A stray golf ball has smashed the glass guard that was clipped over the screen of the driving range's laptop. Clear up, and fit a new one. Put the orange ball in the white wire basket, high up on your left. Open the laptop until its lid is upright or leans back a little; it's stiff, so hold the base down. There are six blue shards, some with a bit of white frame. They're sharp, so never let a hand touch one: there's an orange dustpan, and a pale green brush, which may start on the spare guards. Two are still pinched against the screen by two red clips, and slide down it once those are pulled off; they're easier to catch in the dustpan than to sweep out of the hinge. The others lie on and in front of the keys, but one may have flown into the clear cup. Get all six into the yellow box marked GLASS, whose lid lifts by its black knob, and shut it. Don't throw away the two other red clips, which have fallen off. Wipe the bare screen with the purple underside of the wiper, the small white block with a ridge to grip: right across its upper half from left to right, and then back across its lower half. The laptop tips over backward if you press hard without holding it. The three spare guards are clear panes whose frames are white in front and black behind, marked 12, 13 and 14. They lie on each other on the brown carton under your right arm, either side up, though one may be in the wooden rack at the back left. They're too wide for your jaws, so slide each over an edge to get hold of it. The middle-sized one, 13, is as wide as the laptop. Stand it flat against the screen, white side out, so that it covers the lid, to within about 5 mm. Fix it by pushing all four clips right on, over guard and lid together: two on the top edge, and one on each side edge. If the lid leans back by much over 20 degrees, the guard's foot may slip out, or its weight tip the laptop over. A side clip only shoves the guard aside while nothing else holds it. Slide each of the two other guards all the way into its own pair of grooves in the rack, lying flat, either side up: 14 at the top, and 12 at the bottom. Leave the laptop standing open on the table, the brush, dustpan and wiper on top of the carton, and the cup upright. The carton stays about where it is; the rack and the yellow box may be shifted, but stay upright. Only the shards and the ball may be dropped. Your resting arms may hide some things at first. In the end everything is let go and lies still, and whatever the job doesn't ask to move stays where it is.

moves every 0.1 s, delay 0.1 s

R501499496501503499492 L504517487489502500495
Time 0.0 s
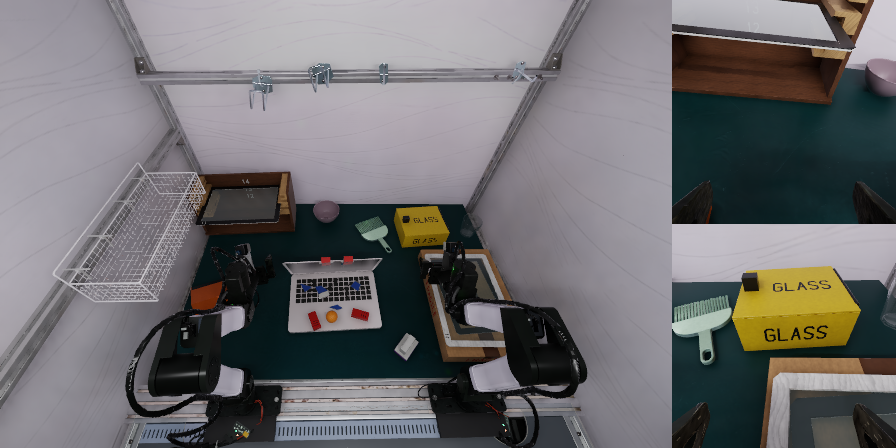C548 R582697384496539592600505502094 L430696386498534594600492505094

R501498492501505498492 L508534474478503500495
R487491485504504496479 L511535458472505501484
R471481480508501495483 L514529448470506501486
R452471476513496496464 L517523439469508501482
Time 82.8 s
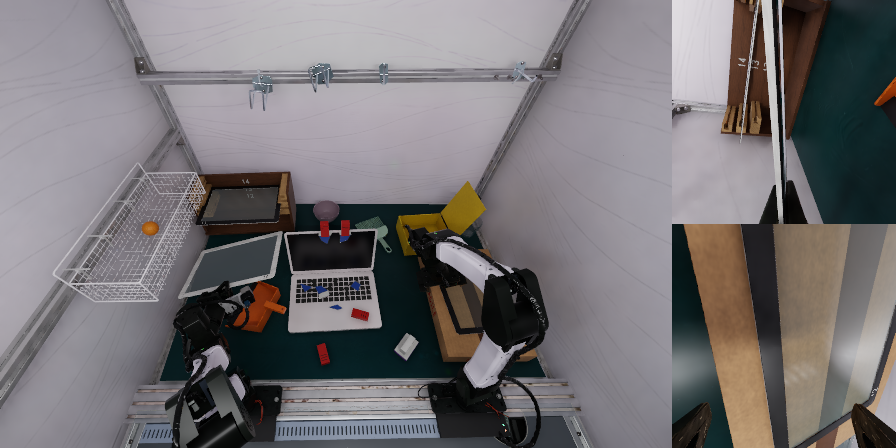C548 R585699359546589499589454499092 L412689362498522597521595478005

L494431509525501526495
L496431509525502526495
L496432508525502526495
L497434508524502524495
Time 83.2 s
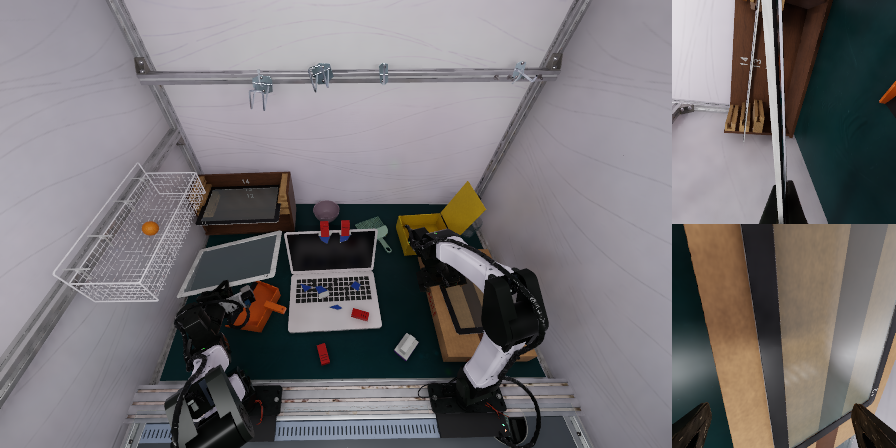C548 R585699359546589499589454499092 L411688362496520598517597481005

L497438507522502521495
L498444506520502518495
L499453504518502514495
L501464502514501510495
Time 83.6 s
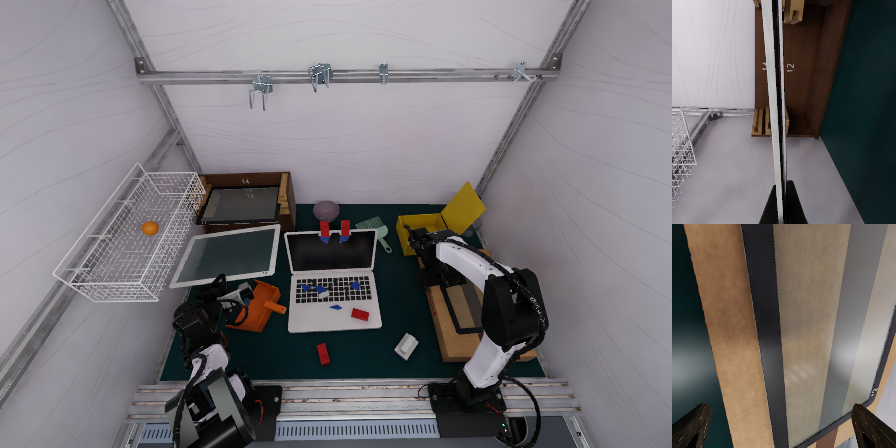C548 R585699359546589499589454499092 L411679363496510599505599490005

L501473501511501507495
L499479501509500505495
L498482500508499504495
L499486500506499503495
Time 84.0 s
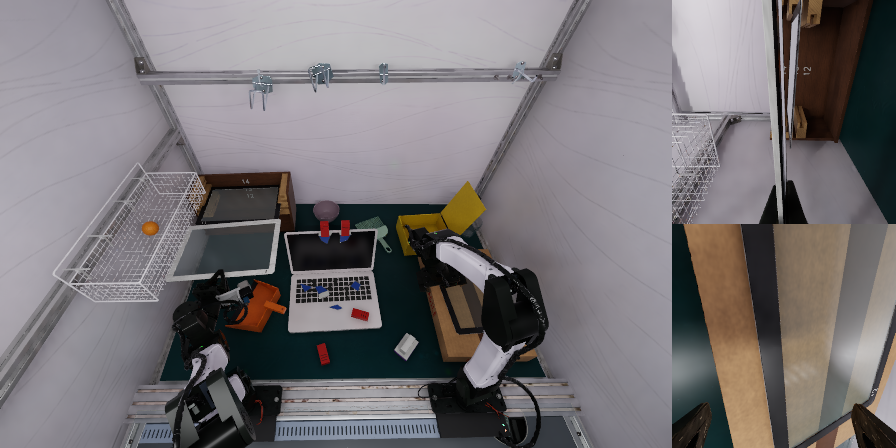C548 R585699359546589499589454499092 L411674364497503600500600497005

L499492500503499502495
L498497500
L498499500
hold
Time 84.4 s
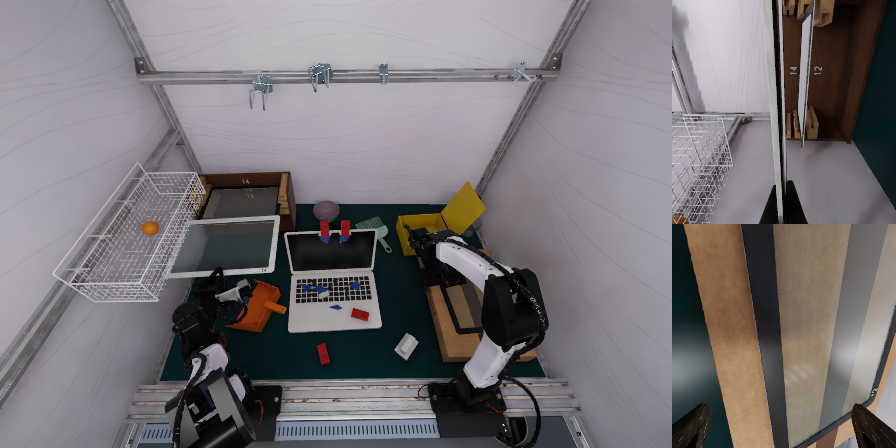C548 R585699359546589499589454499092 L411672364497500600498600500005

hold
R498508504501500501500 L495494506502498501495
R497515508503500501500 L491489512504496503495
R497526506 L491492523503497503495
R497532505502500501500 L494497530502498502495
R497530503501500501500 L497501534501499502495
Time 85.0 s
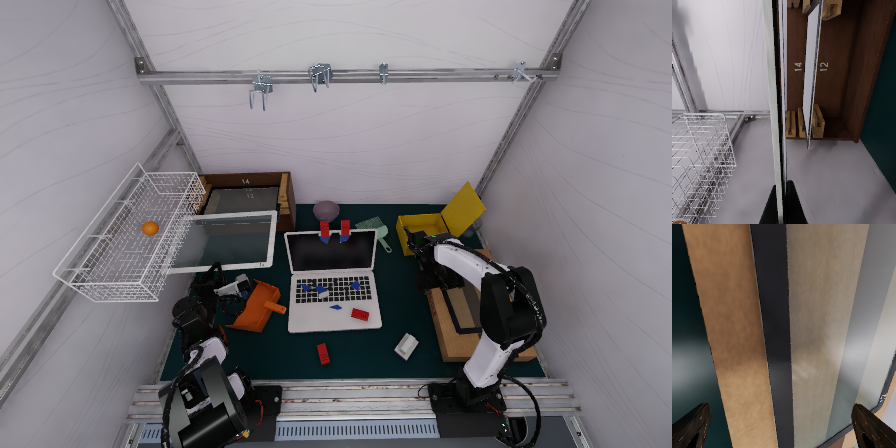C548 R585706358547588498588453499092 L409670370496499600498600501005

R496525504501500501500 L498502534500499503495
R494518504502500503500 L498501532500499504495
R493515504501500504500 L498501531500499504495
R490514502500500506500 L498502525500499503495
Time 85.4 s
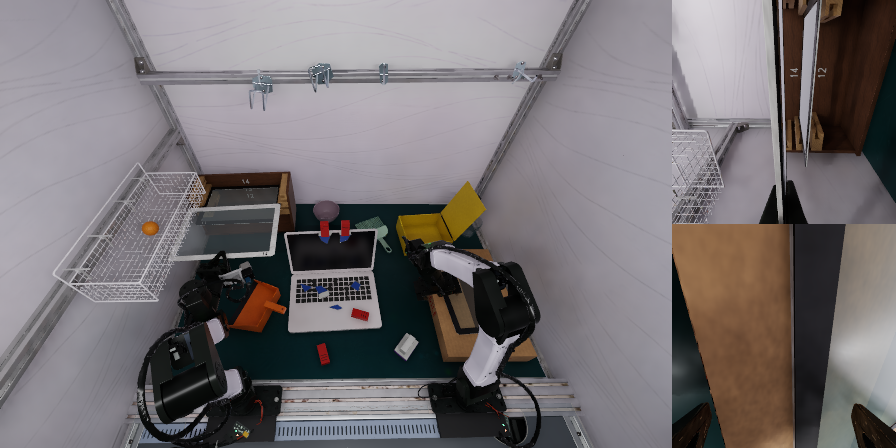C548 R585712357547588496588453500092 L409671381497500600497600500005

R488515501499501507500 L499503520
R485519500498501509500 L500503515
R484522498497502510500 L501503514
R478522501498502513500 L501503509
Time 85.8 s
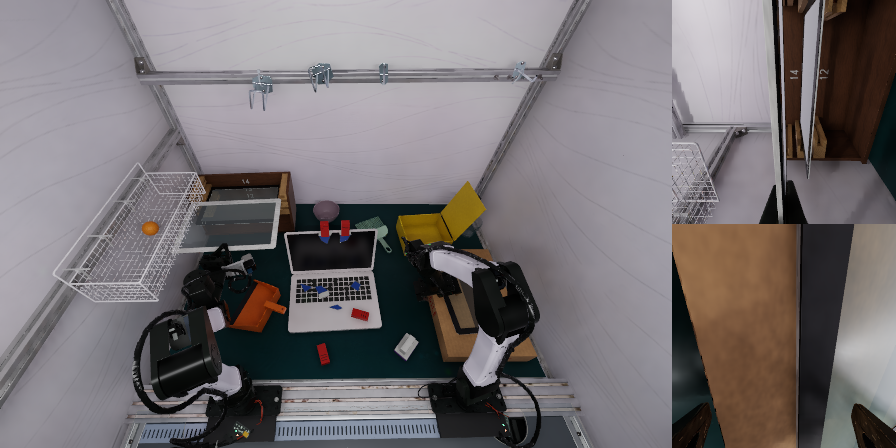C548 R585712357548588496588452501092 L409672387497500600496600500005

R472521504500501515500 L500504505
R468521507501501517500 L500503502
R463522508501502519500 L500503501
R459521507501502519500 L501503501
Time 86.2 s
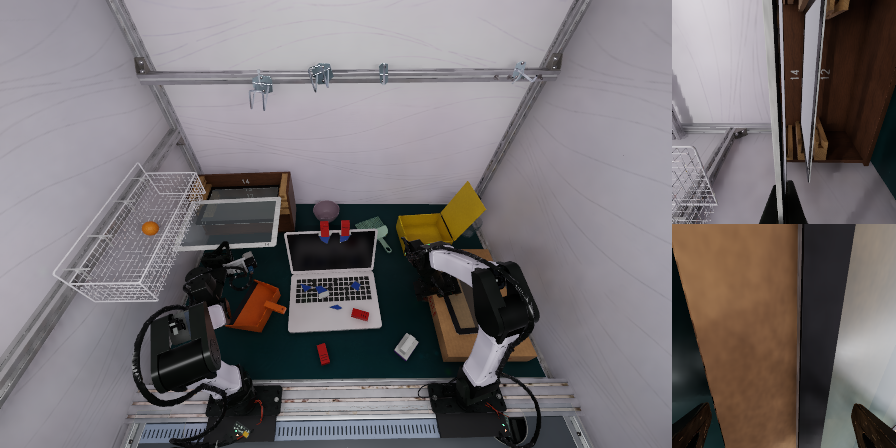C548 R585712357548588496588452501092 L409672388496500600496600500005

R456521505500502520500 L501503501
R449521505500502520500 L501503501
R443521505500502520500 L501503501
R439521506501502520500
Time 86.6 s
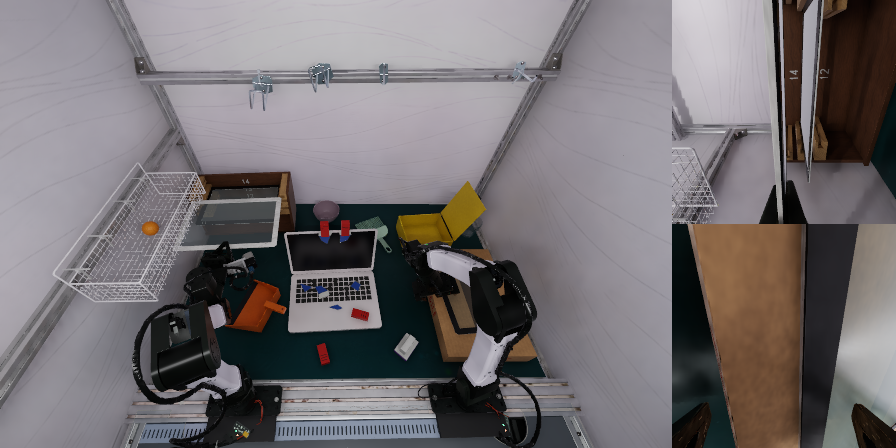C548 R583713357549587496587451501092 L409673388496500600495600500005

R438521506501503521500
R439520506501504521500
R438520506501504522500
R438521506501504521500
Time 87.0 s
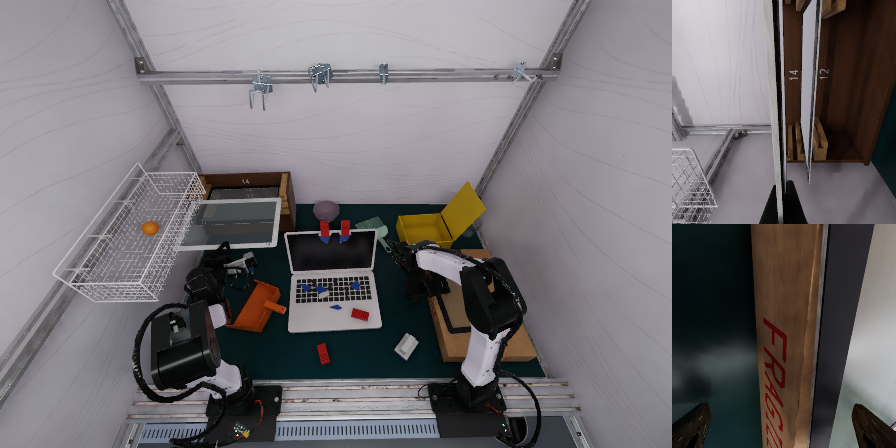C548 R576713357549587497587451501092 L409673388496500600495600500005

R437521507502504521500
R440520507502502519500
R443519507502501517500
R458516505501502514500
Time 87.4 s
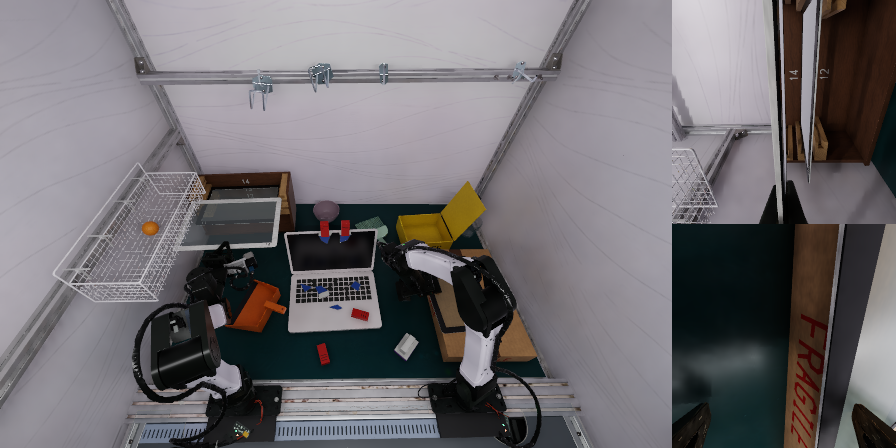C548 R569713358550587498587450502092 L409673388496500600495600500005

R473513503499503512500
R484506502499504510500
R489501501498503507500
R490500501499503507500
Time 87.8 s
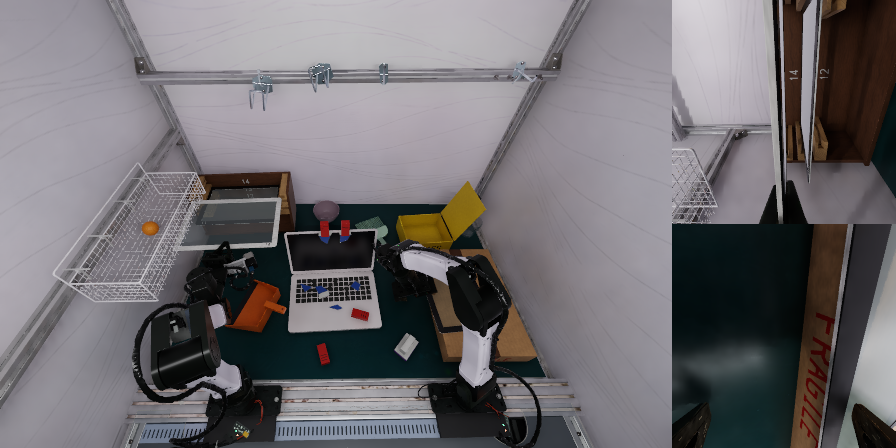C548 R567713358550587497587450502092 L409673388496500600495600500005

R491495501499503506500
R494491501500502504500
R495488501500502503500
R497487500
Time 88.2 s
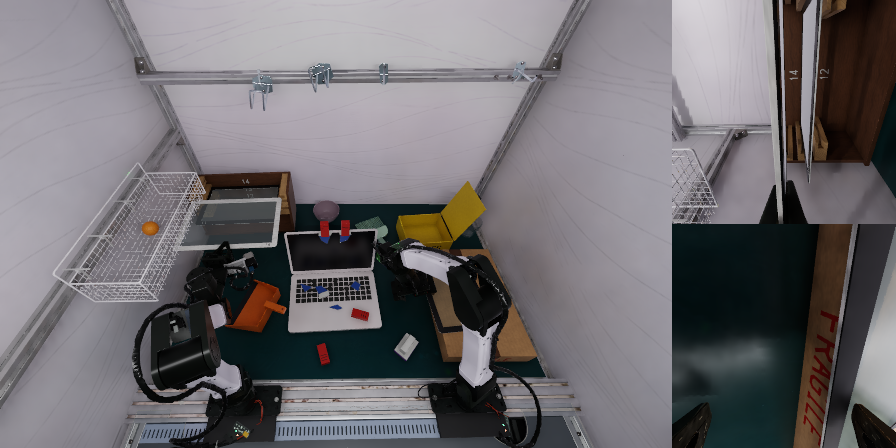C548 R566712358548588496588452502092 L409673388496500600495600500005

R497488501
R497487502502501502500
R496485503503501503500
R496483504504501503500
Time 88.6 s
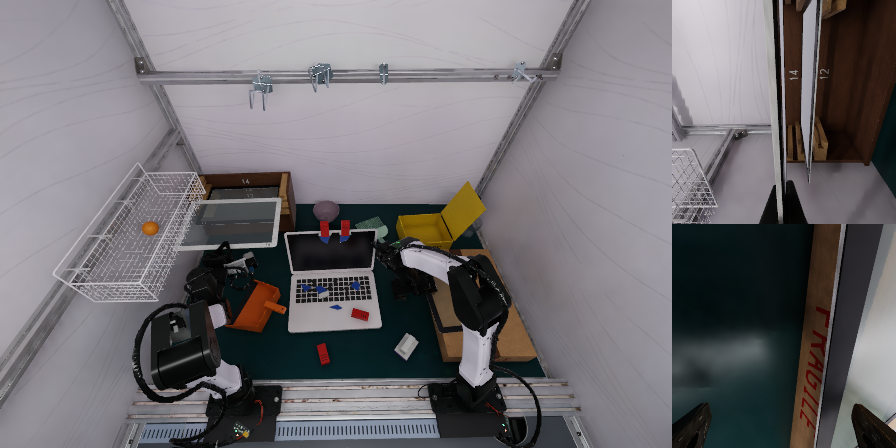C548 R567711357549587495587451503092 L409673388496500600495600500005

R495481505505501503500
R495482505505501503500
R495484505505501503500
R496486504505501503500
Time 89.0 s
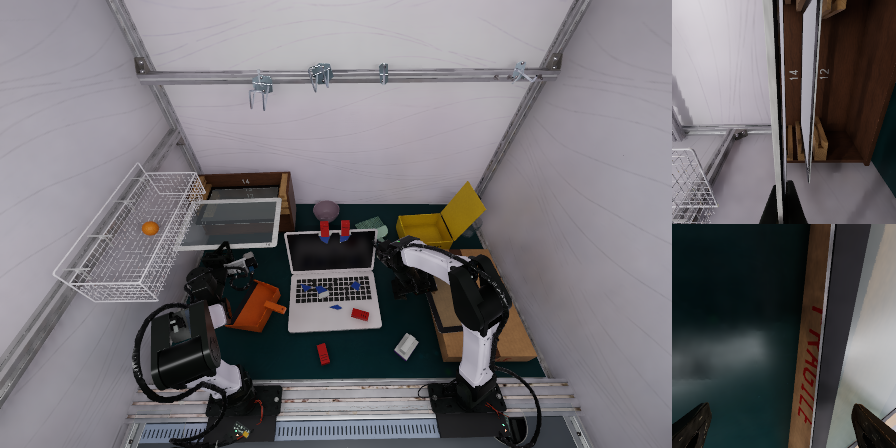C548 R566710357548587495587452502092 L409673388496500600495600500005

R496486504504501503500
R496487504504501503500
R496487504504501503500
R496489503504501502500
R497493502503501502500
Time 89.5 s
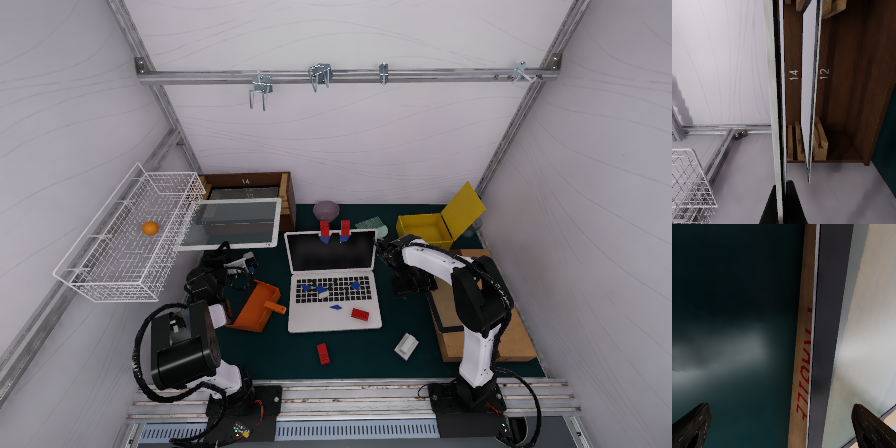C548 R566707358547588498588453501092 L410673388496500600495600500005

R498498500
hold
hold
hold
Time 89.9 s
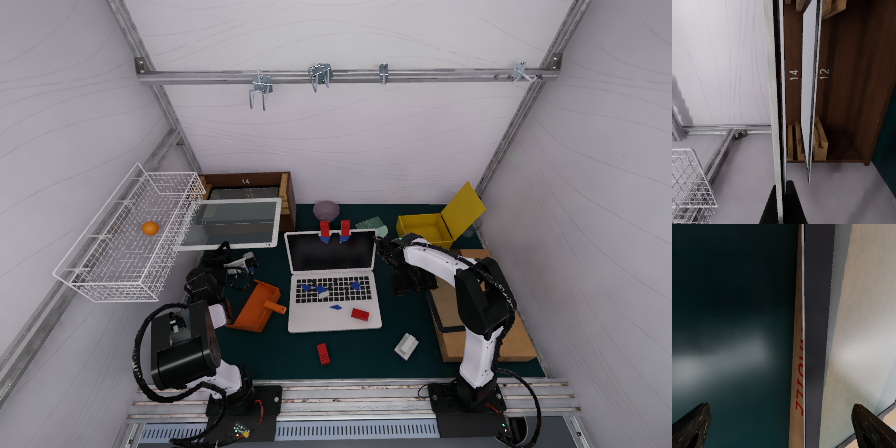C548 R566706359546589499589454499092 L410673388496500600495600500005

R505504502500498500500 L500500502499501499495
R511507505500496500500 L500500504
R523508507501497500500 L500500504
R534507509502499500500 L499500504
R537511509501500500500 L499498504
R532515508501500499500 L499497503
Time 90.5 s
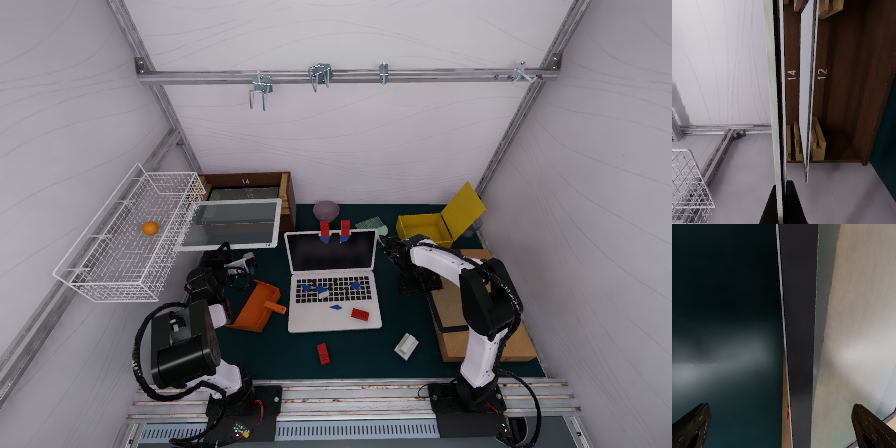C548 R573708359545589498589455498092 L409673389496501600495600499005

R518521504500498500500 L499497503
R507523500498497501500 L499497503
R500522499498497502500 L499497503
R497521499497499503500 L500498502
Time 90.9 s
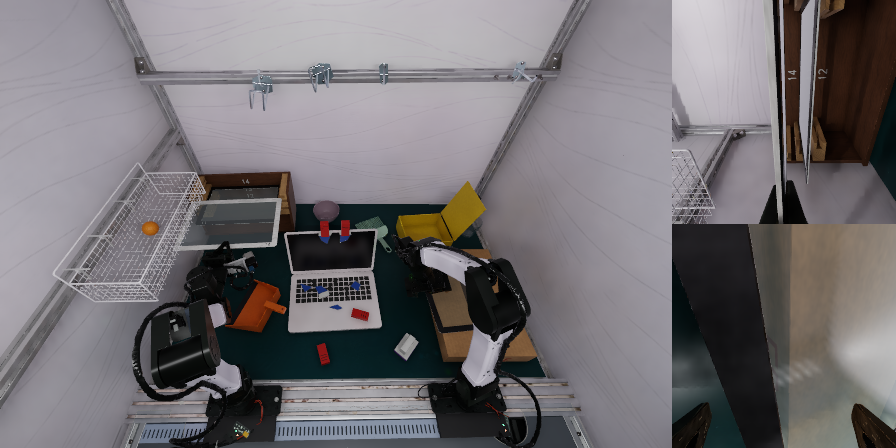C548 R577712360544590498590456498092 L409673389496501600495600499005

R495523496496499504500
R492527494495499505500
R488529495495499507500
R484531495495500509500
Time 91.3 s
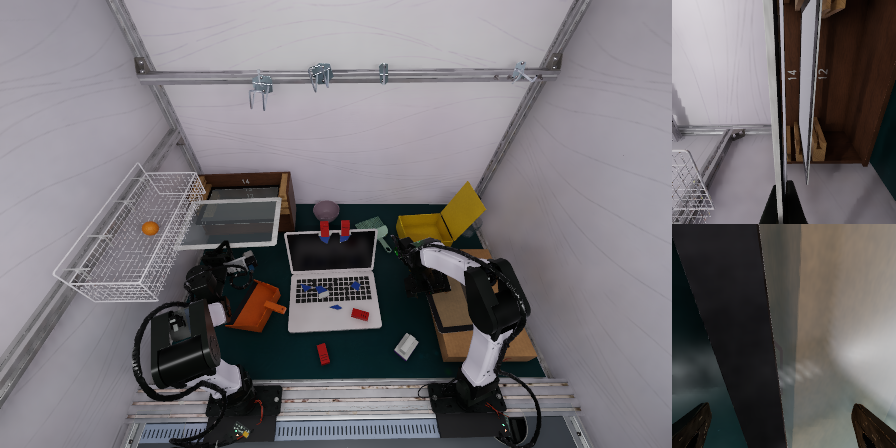C548 R577712360544590498590456498092 L409673389496501600496600499005

R477530499496500512500
R471530502498500514500
R468530503498501515500
R464530503498501517500
R459530502497501516500
R454530500497501516500
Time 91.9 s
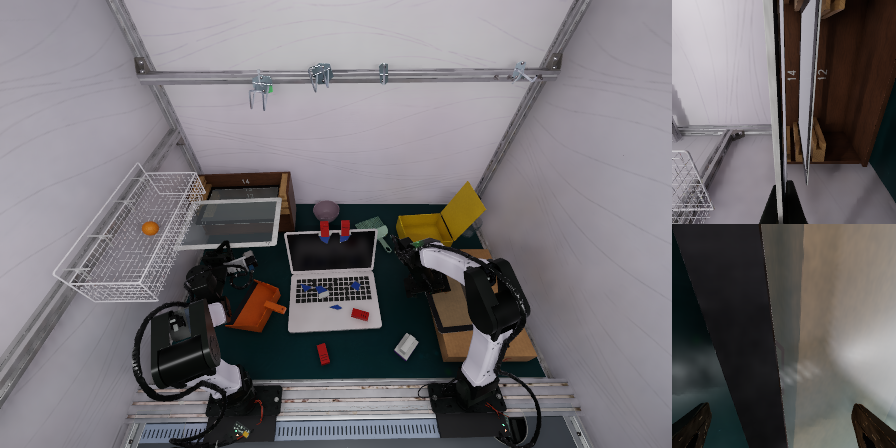C548 R576712360544590498590456498092 L409673389496501600496600499005

R451529500497500514500
R452528500497499512500
R467525499496501509500
R483522497495503506500
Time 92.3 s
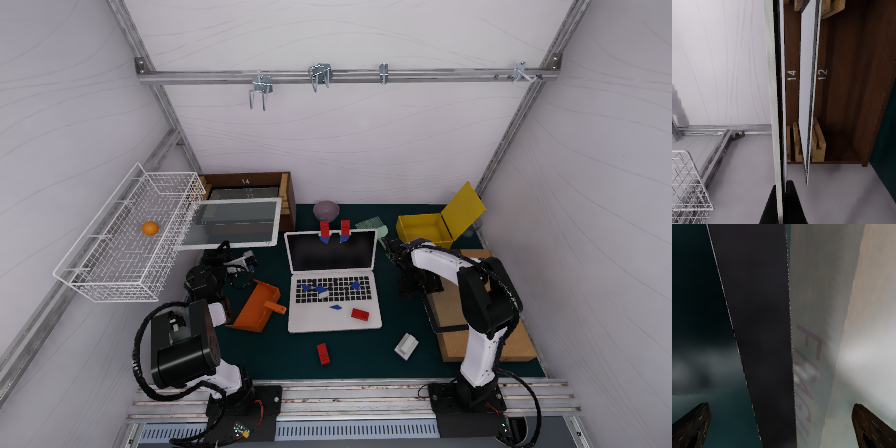C548 R570712359545589499589455501092 L409673389496501600496600499005

R494516497495503504500
R500509496495503502500
R501503497496502501500
R503497498497502500500
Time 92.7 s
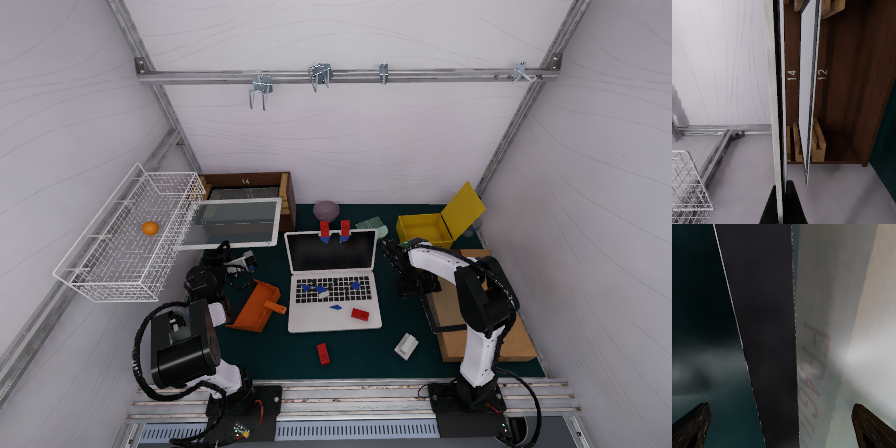C548 R570712359544590498590456500092 L409673389496501600496600499005

R505494498497501498500
R506493499498501498500
R506493501499501498500
R506493502500500498500
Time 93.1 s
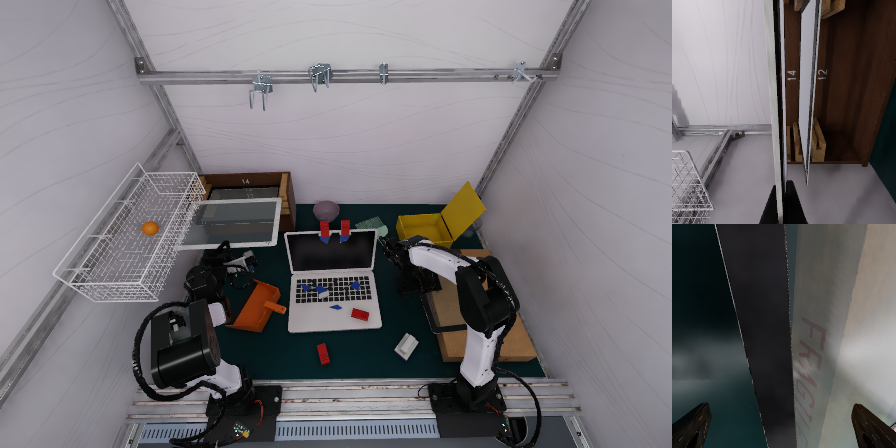C548 R570710359545589496590455501092 L409673389496501600496600499005

R506491503
R506490504502500498500
R506489505503500498500
R506490505503500498500
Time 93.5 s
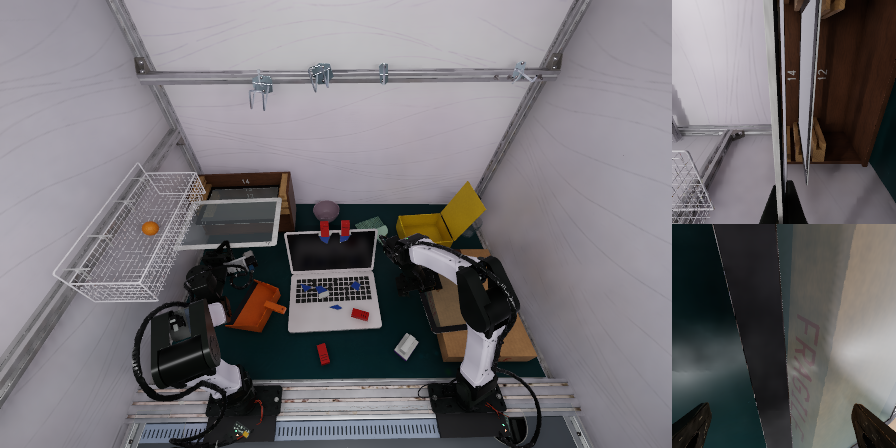C548 R569708359544589497590456500092 L409673389496501600496600499005

R506492504502500498500
R506495504
R506496503
R506497503
